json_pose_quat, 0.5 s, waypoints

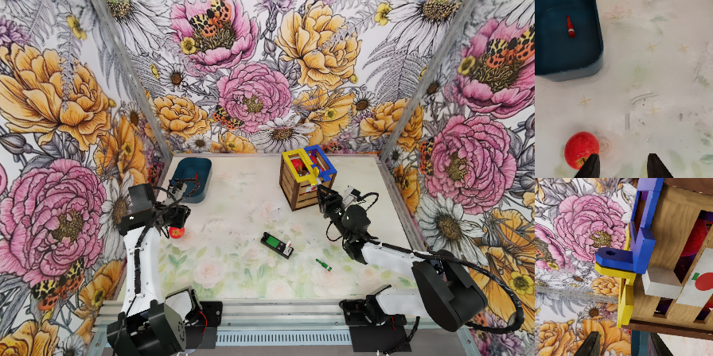R 361 -139 213, 92 39 -1, 6 -16 -98, 36. L 278 345 203, 64 -18 -74, -26 -97 1, 36. Camera -138 63 879, 64 -1 -77, 0 -100 1
{"right": {"position": [0.361, -0.139, 0.213], "rotation": [0.551, -0.624, 0.339, -0.438], "gripper": 0.036}, "left": {"position": [0.278, 0.345, 0.203], "rotation": [0.050, 0.926, -0.119, 0.354], "gripper": 0.036}}

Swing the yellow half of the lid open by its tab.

{"right": {"position": [0.398, -0.117, 0.213], "rotation": [0.528, -0.619, 0.346, -0.467]}}
